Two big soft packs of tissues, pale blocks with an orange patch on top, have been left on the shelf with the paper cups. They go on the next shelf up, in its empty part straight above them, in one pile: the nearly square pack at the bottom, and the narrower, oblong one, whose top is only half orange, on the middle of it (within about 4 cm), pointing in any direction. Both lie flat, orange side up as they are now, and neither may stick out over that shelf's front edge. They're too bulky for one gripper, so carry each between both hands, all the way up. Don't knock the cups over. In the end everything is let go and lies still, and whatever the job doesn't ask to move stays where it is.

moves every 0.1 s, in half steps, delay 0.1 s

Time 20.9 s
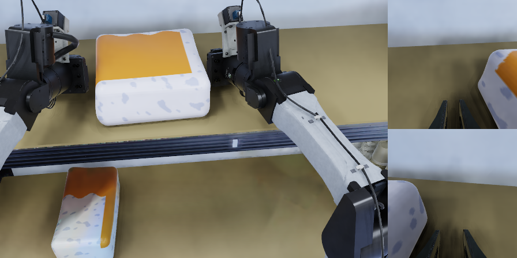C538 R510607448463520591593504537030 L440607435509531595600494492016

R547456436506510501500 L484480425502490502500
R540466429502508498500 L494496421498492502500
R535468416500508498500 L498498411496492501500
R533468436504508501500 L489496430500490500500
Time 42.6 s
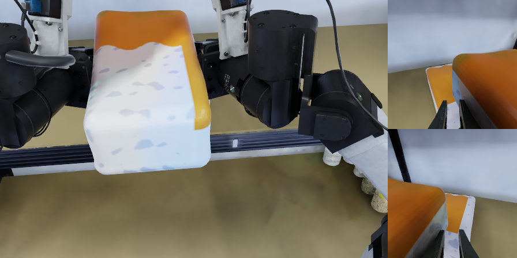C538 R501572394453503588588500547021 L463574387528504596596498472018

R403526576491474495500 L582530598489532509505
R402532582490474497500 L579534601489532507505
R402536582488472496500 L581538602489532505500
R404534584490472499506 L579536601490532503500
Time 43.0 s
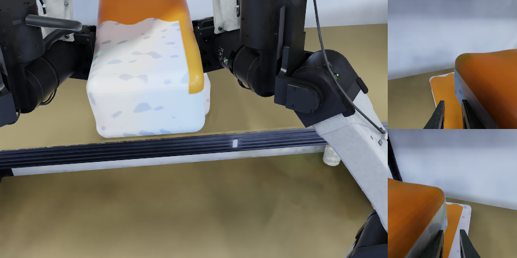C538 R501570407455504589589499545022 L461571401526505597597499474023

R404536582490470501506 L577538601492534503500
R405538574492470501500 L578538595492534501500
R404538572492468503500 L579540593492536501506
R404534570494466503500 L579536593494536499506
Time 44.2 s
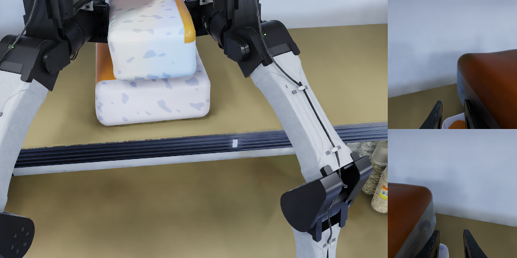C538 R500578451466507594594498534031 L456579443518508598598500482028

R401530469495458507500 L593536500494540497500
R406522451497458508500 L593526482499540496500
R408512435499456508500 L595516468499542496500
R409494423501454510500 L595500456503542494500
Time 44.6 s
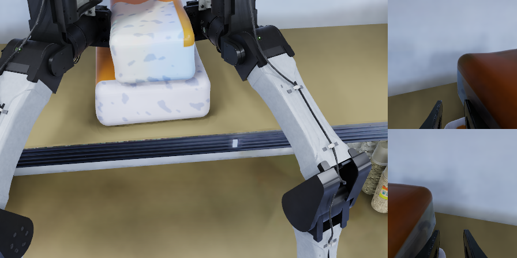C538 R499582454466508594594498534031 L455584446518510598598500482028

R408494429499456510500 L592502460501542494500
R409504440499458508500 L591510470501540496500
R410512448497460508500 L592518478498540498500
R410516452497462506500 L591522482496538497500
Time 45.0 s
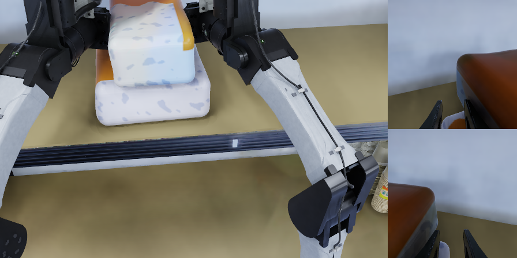C538 R499582451464507593593498536031 L456583444519508598598500481028

R409520454495462505500 L591524484496538497500
R409518454495462505500 L591524484496538497500
R409516454495462505500 L591522484496538499500
R409516454495462505500 L591522484494538499500
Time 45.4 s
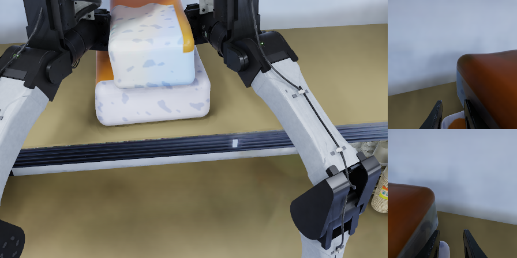C538 R499582451464507593593498536031 L456584444519508598598500481028

R409516454495462505500 L593522484494538499500
R409516454495462505500 L591520484496538499500
R409516454495462505500 L591520484496538499500
R409516454495462505500 L591522484494538499500
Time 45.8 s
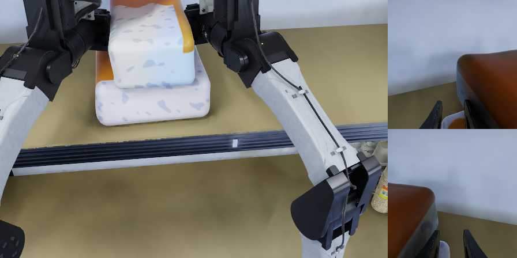C538 R499582451464506593593498536031 L456584444519508598598500481028

R409516454496462503500 L591522484494538499500
R435512469496472503469 L564514488496526499471
R462506483498484502469 L537510493498516500471
R487502490500494502490 L513506494498506500492
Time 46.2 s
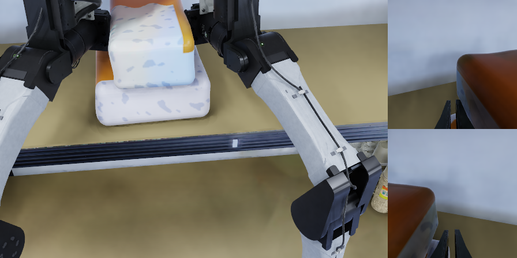C538 R499582451464506593593498536005 L456584444519508598598500481004

R508498497500502500500 L491502495500498500500
R531498496500508500500 L471502490500492502500
R551498495500516500500 L451502486500486502500
R567498495500520500500 L436500483500482502500
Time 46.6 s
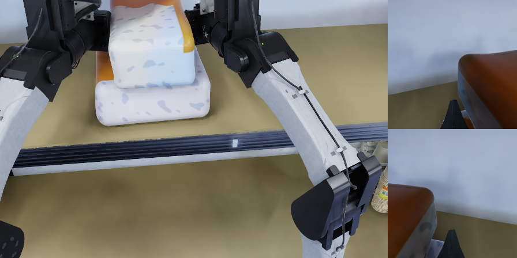C538 R499583451464507593593498536000 L455584443518508598598500482000

R584498493502526500500 L422496482502476500500
R587490469500524500500 L423486456502478500500
R586480443500520502500 L423474427502478500500
R587472421502518502540 L424462403504480499540
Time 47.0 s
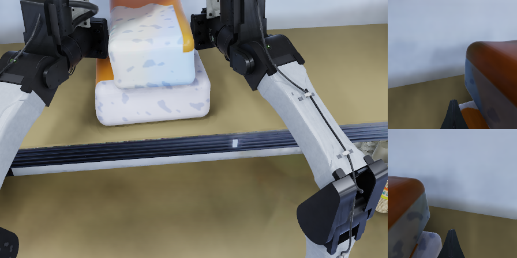C538 R503585450466510594594498534000 L452588442515513598599501484000

R588468413503518504540 L425456393506480499540
R581476422501518504540 L432466402506482499540
R576486427499518504540 L435478409502482498540
R574496429497518504540 L437490413500482498540
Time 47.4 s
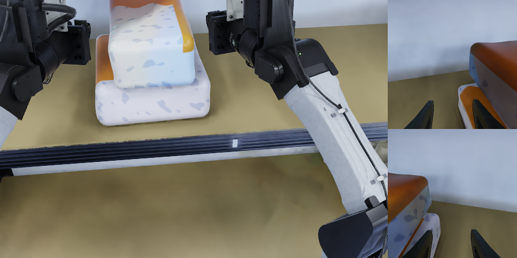C538 R512580436467510594594498534059 L446583427512511599599501488059

R569500433497518504523 L442492418500482498523
R567496432499518506508 L445488416503484496508
R563496436501516506500 L446488420503484496500
R558500445499516506500 L451492431503484496500
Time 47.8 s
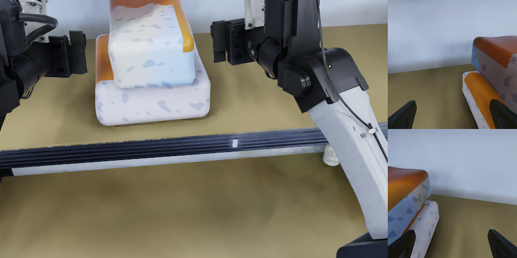C538 R518579424468511594595498533091 L441582414510513599600501490091

R552504456499516506500 L455494442502486498500
R544506474499516504500 L461500459500486498500
R541510479497516504500 L462502465500486498500
R539510481497516504500 L464502469500486498500
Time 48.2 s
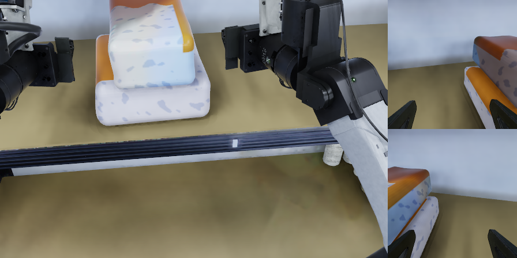C538 R522578417468510594595498532091 L438581407509512599600500491091

R537508479497516504500 L464500467500486498500
R539506479499516504500 L464498467502488498500
R539504481499516504500 L466496467502488498500
R541504481499516504500 L466498467502488498500
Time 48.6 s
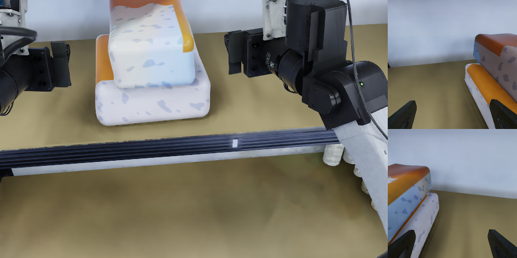C538 R523579414468512594595499532091 L437582404508513599600500492091

R539506483499514504500 L466498469502486498500
R536504487501514504500 L467498473502486498500
R534504490499514504500 L468500480502488498500
R529506496499514504500 L470502486500488500500
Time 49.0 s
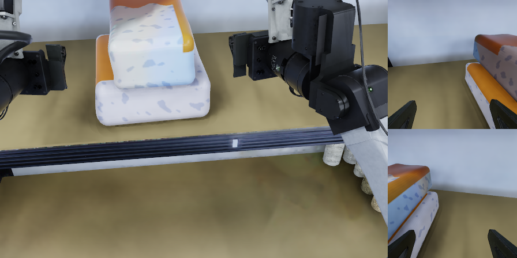C538 R525579412468511594595499532091 L437581401508512599600500492091

R528506500499514504500 L471502488500488500500
R528504500499514504500 L471500488500488498500
R528504500499514504500 L471498488502488498500
R526502499499514504500 L475498489502490498500
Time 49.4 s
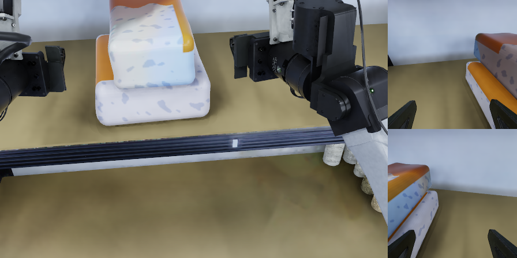C538 R525579412469512594595499532091 L436582401507513599600500493091

R518502500500510502500 L479498491502492500500
R512502502500508502500 L488500496
R506502503 L496502503
L499504504
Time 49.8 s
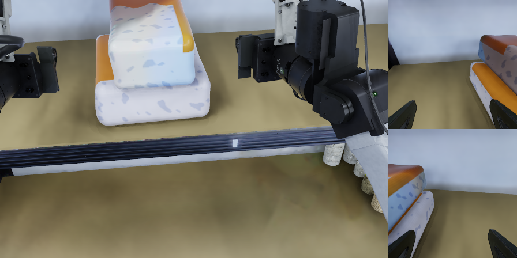C538 R528579411473512596596500527091 L433581399503512599600499497091

L501502504
L501502504
hold
hold
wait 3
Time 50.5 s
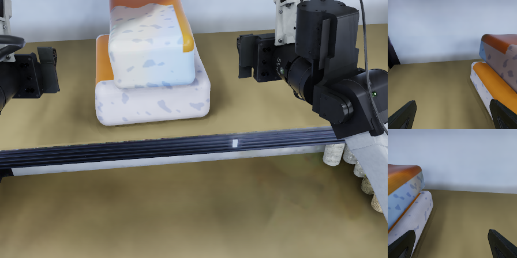C538 R528580412474512596597501526091 L433581399503512599600500497091

hold
hold
hold
hold
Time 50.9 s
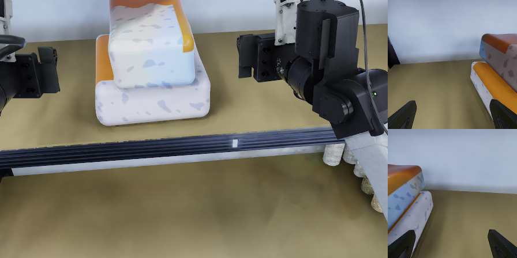C538 R528580412474512596597501526091 L433582399503512599600500497091

hold
hold
hold
hold
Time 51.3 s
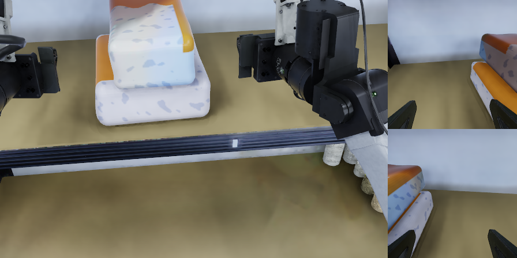C538 R528580412474512596597501526091 L433582399503512599600500497091

done
